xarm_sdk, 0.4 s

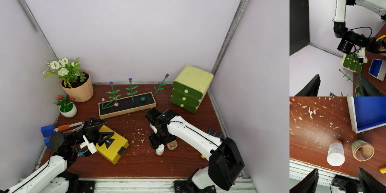R 191 -144 118, 0 -1 -100, 41 -91 1, 72. L 184 102 302, 19 -96 20, -30 -26 -92, 68. Camera -113 -69 877, 64 2 -77, 0 -100 -2
right.set_servo_cartesian([190.9, -144.3, 118.3, 179.6, 0.5, 24.2])
right.set_gripper_position(688)
left.set_servo_cartesian([184.5, 101.9, 301.8, -77.4, -19.8, -172.9])
left.set_gripper_position(656)

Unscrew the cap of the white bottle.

right.set_servo_cartesian([190.2, -144.8, 118.2, 179.5, 0.7, 24.2])
right.set_gripper_position(675)
left.set_servo_cartesian([170.3, 83.7, 315.8, -77.8, -10.0, -178.2])
left.set_gripper_position(653)
